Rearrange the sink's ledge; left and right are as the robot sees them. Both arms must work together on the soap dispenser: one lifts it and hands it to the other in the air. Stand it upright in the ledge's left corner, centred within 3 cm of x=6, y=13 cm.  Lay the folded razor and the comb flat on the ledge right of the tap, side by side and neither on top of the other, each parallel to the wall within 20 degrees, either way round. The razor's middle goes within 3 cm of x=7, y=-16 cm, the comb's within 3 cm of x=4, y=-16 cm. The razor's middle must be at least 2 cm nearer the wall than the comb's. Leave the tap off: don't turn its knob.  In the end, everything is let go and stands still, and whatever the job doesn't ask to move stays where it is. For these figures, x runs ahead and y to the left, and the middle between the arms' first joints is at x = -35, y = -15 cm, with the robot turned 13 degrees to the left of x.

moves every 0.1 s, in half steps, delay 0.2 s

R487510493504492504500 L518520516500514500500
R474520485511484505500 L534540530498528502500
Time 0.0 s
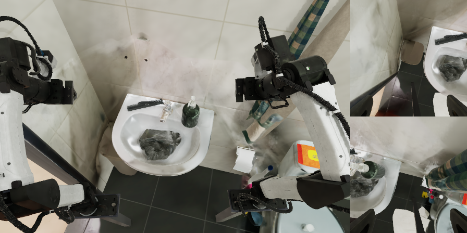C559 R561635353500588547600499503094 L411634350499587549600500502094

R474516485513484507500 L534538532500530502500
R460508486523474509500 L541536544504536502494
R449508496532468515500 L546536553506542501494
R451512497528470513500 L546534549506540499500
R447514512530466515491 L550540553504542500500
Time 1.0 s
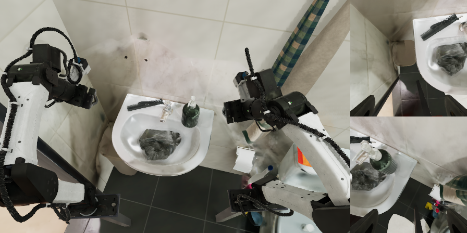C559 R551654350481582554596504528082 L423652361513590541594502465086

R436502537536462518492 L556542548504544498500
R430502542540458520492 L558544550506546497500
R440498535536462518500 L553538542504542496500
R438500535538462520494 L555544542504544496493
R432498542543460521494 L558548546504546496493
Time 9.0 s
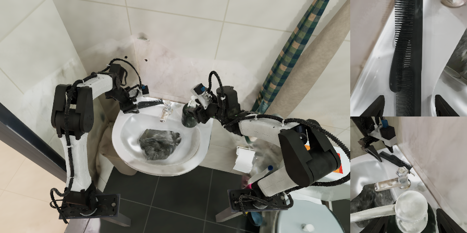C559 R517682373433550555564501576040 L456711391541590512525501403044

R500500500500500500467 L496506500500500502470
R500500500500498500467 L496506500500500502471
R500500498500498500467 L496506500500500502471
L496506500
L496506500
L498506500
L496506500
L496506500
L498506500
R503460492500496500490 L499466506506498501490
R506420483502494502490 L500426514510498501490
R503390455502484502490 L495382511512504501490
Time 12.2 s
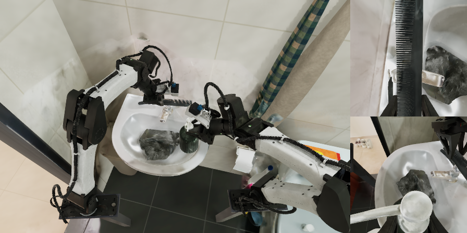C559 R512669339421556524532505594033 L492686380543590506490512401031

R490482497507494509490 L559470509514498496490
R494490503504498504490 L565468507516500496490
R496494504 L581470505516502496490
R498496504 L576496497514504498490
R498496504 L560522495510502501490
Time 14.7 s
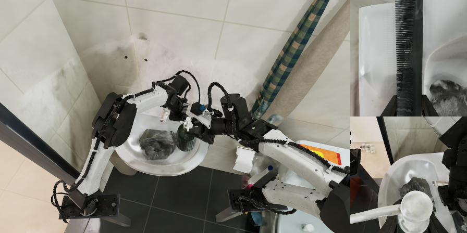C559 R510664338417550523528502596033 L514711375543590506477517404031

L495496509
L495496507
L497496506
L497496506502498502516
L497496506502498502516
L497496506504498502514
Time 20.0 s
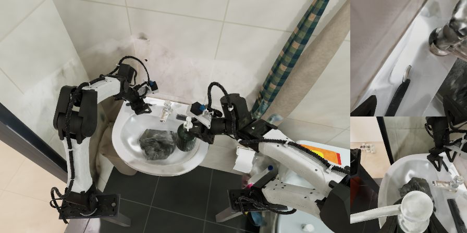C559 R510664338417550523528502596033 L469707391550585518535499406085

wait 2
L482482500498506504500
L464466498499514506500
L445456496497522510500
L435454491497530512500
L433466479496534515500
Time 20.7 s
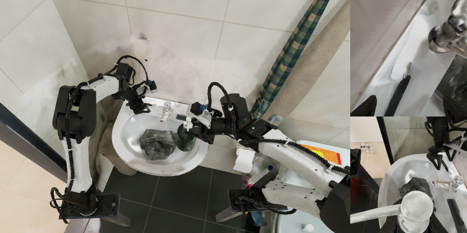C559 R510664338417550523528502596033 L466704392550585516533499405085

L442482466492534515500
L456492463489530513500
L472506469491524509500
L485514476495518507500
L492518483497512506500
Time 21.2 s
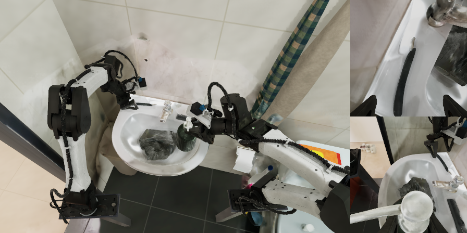C559 R510664338417550523528502596033 L455700390547588508520499402085

L492518485497510506500
L492518485496508504500
L492522485496506504500
L492524487496506504500
L493526491498506504500
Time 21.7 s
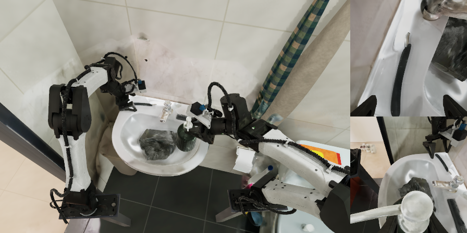C559 R510664338417550523528502596033 L455702389547588506516498401085

L493524495500506504500
L493518495500504504500
L494510497500504504500
L494506497502504504500
L494506497500504504500
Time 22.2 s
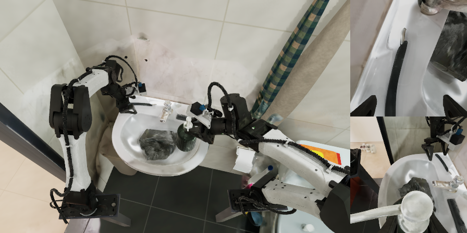C559 R510664338417550523528502596033 L455705388546588505516497401085

L493506495500504504500
L494504497
L494504497
L494504497
L494504497
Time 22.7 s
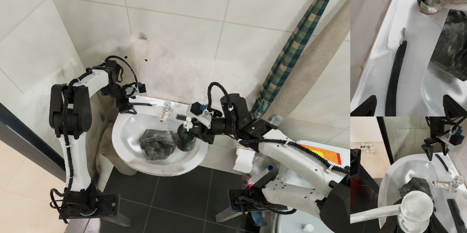C559 R510664338417550523528502596033 L455705388546588505514498401085

L496502498
hold
hold
hold
hold
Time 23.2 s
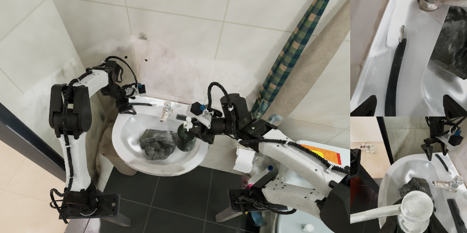C559 R510664338417550523528502596033 L454706388545589505514498401085

hold
L500504498
L500508498
L498512496
L498516496
L498518498
L496516504
L499516506
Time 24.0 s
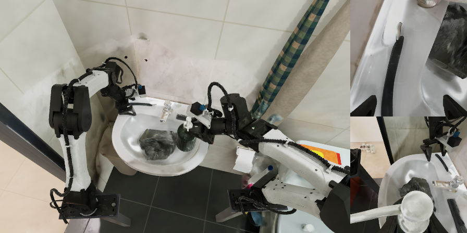C559 R510664338417550523528502596033 L454707387545589503514497401085

L499516506
L501518506
L501518506
L501518506
L501518506
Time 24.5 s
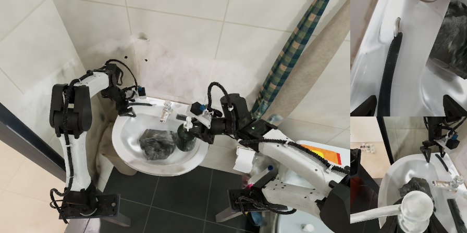C559 R510664338417550523528502596033 L454710387545589503514496401085

L501518506
L500520504
L500500500
L500500500
hold
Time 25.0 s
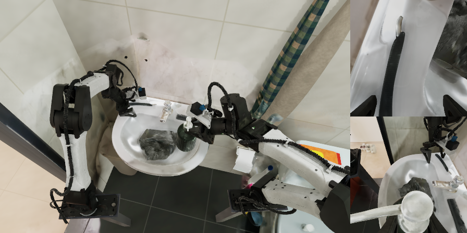C559 R510664338417550523528502596033 L454711388545589505514499401085

hold
L500504500500500500460
L500506500500500500460
L500506500500500500460
L500506500500500500460
L500506500500500500466
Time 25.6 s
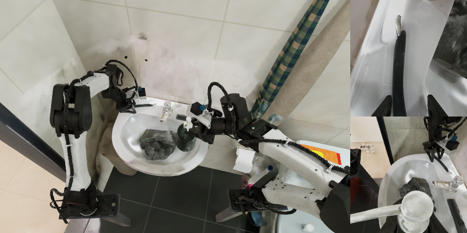C559 R510664338417550523528502596033 L454711388545589505514499401035

L500506500500500500486
L500506500500500500487
L500506500500500500487
L500504500
L500506500
L500504498
L500504498
L500466504504500500490
L501426512510500499490
L491384509514502498490
L482342504518506500490
L485348508520506500490
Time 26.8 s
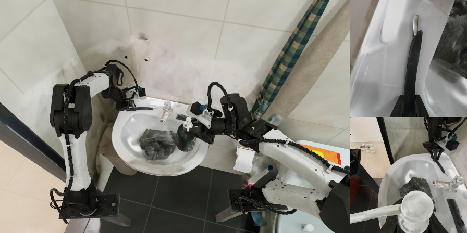C559 R510664338417550523528502596033 L453710387545589504514498401015

L488326503526508499490
L493322493526512499490
L497356488520512500490
L529386489522512498490
L559416485522512498490
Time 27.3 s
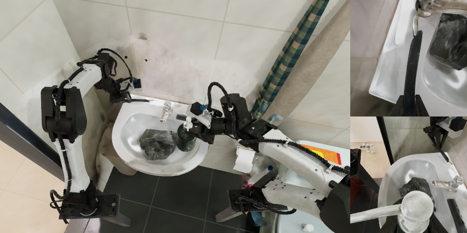C559 R510664338417550523528502596033 L451691389545589510509507401015

L569434486520510498490
L587440488522510498490
L594438497524508495490
L597436505528504495490
L598440511528504495490
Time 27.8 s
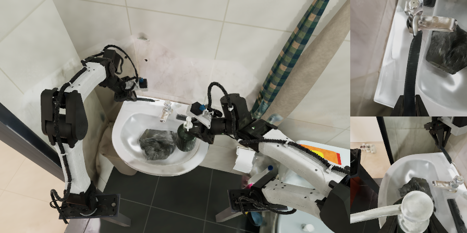C559 R510664338417550523528502596033 L461688385545589510501510401015

L598448513525502493490
L597452517525502493490
L597452521525500493490
L601452521525500493490
L603454524523502491490
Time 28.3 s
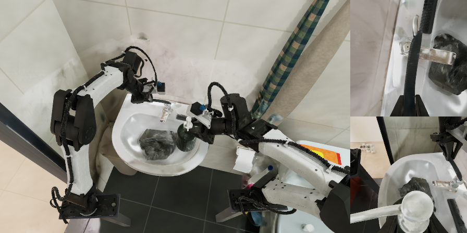C559 R510664338417550523528502596033 L479688384546588514495518402015

L606456526523502491490
L608454528525502491490
L609452524525502491490
L611448522525502491490
L613448523527502489490
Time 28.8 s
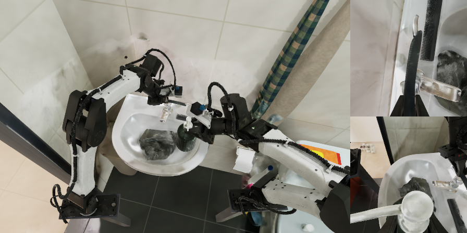C559 R510664338417550523528502596033 L496689383546587517489525404015

L611452522527502489490
L593480518521500490490
L576504516517500492490
L560514515515498492490
L544526519515498492490
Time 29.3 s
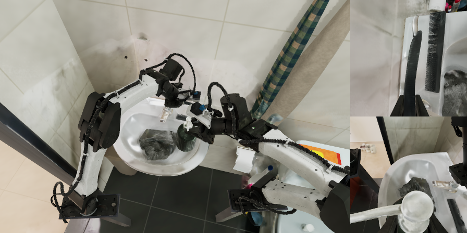C559 R510664338417550523528502596033 L512693382546586520484531406015

L534530518515498490490
L528530517513498490490
L528522519513498490490
L531502521513498490490
L531492521515498488490
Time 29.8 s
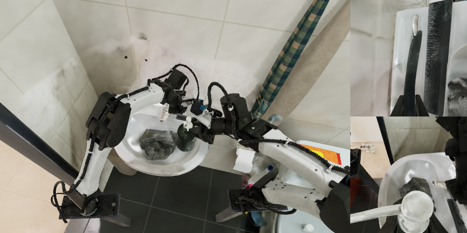C559 R510664338417550523528502596033 L514705383545587521483531407015

L528490519515500488490
L526492515513500490490
L524492515511500491490
L524492515511500493490
L521496512509500493490
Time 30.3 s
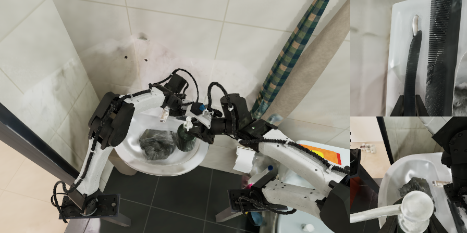C559 R510664338417550523528502596033 L515709384547585524484534408015

L519502510507500495490
L517504506506500495490
L515504504
L512502501
L510502499
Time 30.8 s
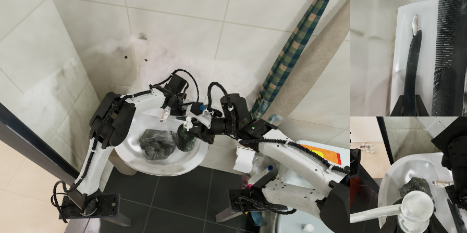C559 R510664338417550523528502596033 L516709386549583526485538409015

L508502499
L508502499
L508502499
L508500497
L506500497
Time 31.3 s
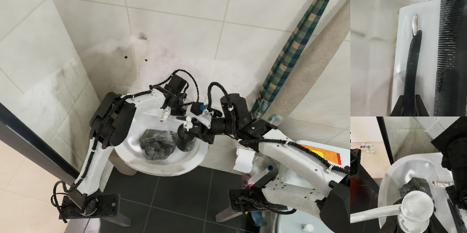C559 R510664338417550523528502596033 L517710386550583527485538409015

L504500498
hold
hold
hold
hold
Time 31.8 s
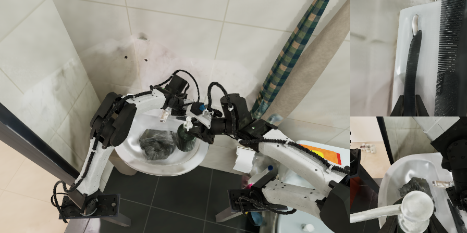C559 R510664338417550523528502596033 L517710386550582527485539409015

L500500498500500502514
L500500498500500502513
L500500498500500500511
L499502494
L499502492
L499502492
L502458498500500498500
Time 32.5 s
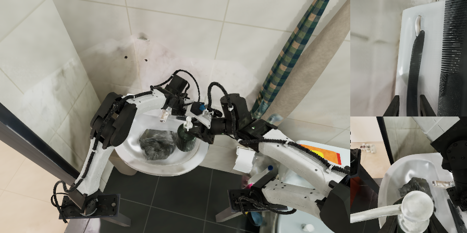C559 R510664338417550523528502596033 L518709387550582529486540410026

L506414503506500495500
L506368495503502490507
L503324490502502484507
L506328497506500481517
L511342505512500479514
L501354492507502469507
L487364471497502460500
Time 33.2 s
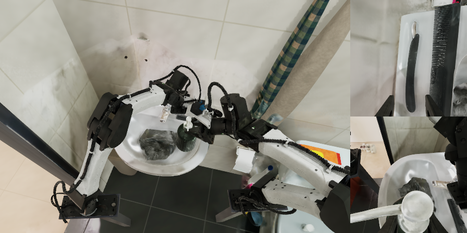C559 R510664338417550523528502596033 L517699384548584526485537408046

L468372449492502449512
L456374447491502439512
L471382475500502444506
L476388483501502439513
L477394474502504433513
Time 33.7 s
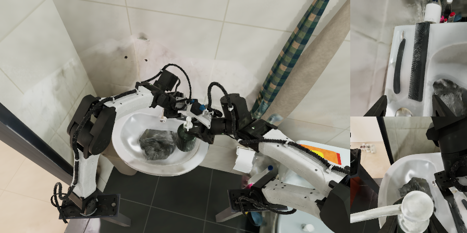C559 R510664338417550523528502596033 L508693373559579518492528404058

L479402472504506443507
L477394472505506439509
L479386472506506433509
L481396474507506441500
L482398466505506439507
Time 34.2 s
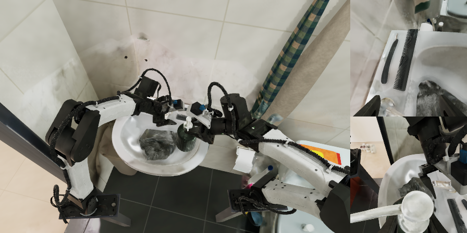C559 R510664338417550523528502596033 L500691365575565513500519402079

L485396457507506435507
L488402461508508445500
L493400457510508443508
L501396452511506438508
L496406450512506444500
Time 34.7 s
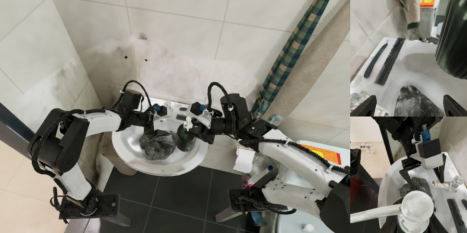C559 R510664338417550523528502596033 L495690355588547510507509401089

L501416456508506451500
L508418467511506454500
L508428463511506456500
L508436465510508461500
L511440477513508468500
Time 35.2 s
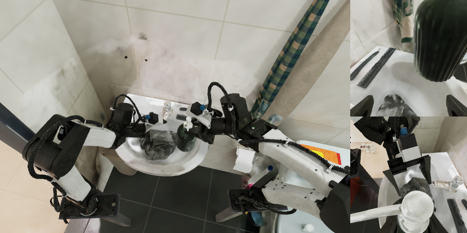C559 R510664338417550523528502596033 L493689344595530510512498401093

L510440479513508472500
L508440479515508474500
L505446475513508474500
L505450475513508476500
L505450477514508478500
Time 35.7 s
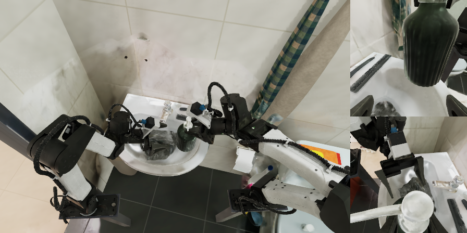C559 R510664338417550523528502596033 L494688340597520511512494401093

L505448477516508478500
L504450479514508478500
L502454484514506482500
L501452490516506484500
L501452494517506486500
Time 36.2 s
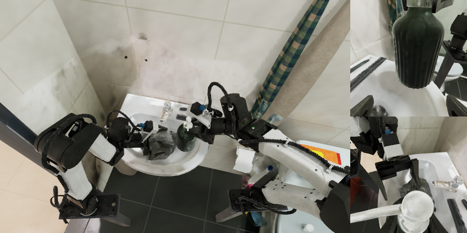C559 R510664338417550523528502596033 L495688336598515510511491401093

L502456496517506486500
L499460494515506488500
L499462494515506488500
L499466494513506490500
L500472496511504493500
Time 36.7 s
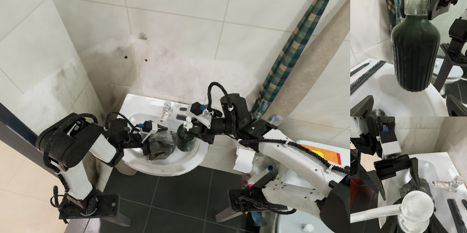C559 R510664338417550523528502596033 L495685336599511510510494401093

L500480498507502495500
L498484500
L498488502
L498494502
L500500502
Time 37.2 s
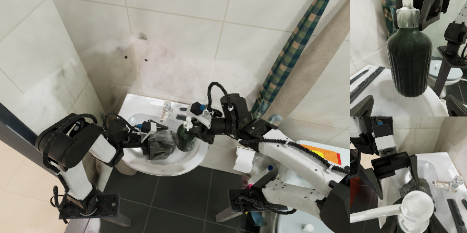C559 R510664338417550523528502596033 L495682335599508507508498400093

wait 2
L525496511502500500500
L553488520506500497500
L549488523506498497500
L556500528
L552520528494490505500
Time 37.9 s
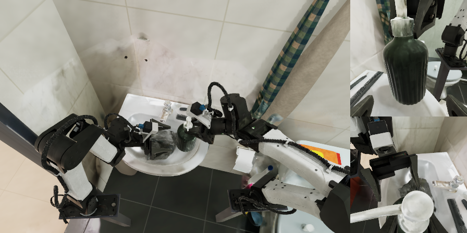C559 R510664338417550523528502596033 L500678334600505503503502400093

L557524528493490505500
L549520527494490505500
L539526526493488507500
L533530524491488507500
L531534521491490507500
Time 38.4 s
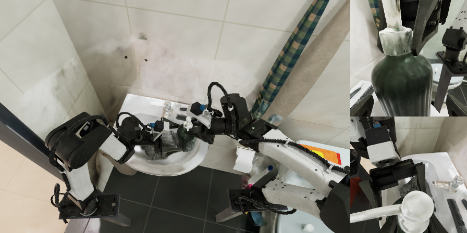C559 R510664338417550523528502596033 L508679335600504503503503400093

L529534521491490507500
L526532519491490507500
L526528519493490507500
L526526519495492507500
L522526520495492507500
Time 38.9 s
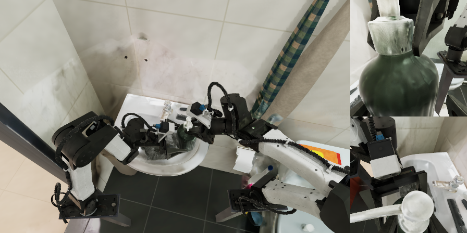C559 R510664338417550523528502596033 L512681334600506504504500400093

L516526520493492507500
L512526521493492507500
L512526519493492507500
L512526519493492507500
L512526519493492507500
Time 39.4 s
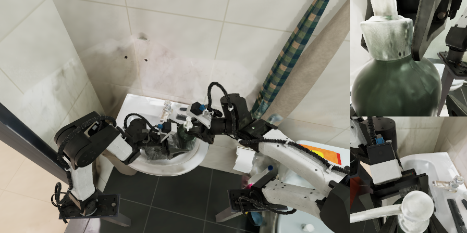C559 R510664338417550523528502596033 L513681334600506504504501400093

L510522515495494507500
L505514509496496504500
L503506506
hold
hold
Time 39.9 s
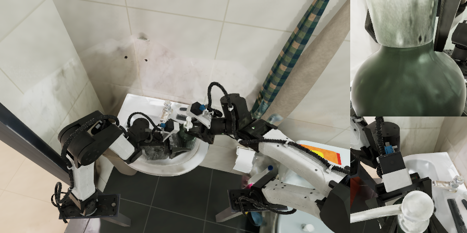C559 R510664338417550523528502596033 L515684337599509507507498400093

hold
L500498498502500498460
L500498498502500498460
L498496502502498498460
L498496502502498500460
